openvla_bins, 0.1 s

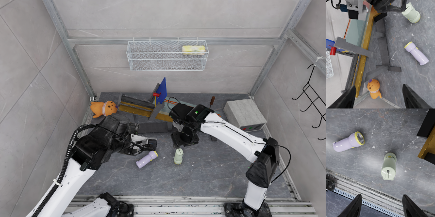R 81 171 773, -19 61 77, 93 -14 34, 61. L -103 108 665, 33 -1 94, -10 99 5, 72. Camera 896, 0 -63 -77

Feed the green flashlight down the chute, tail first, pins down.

128 131 131 128 131 123 169 128 128 128 128 128 128 196
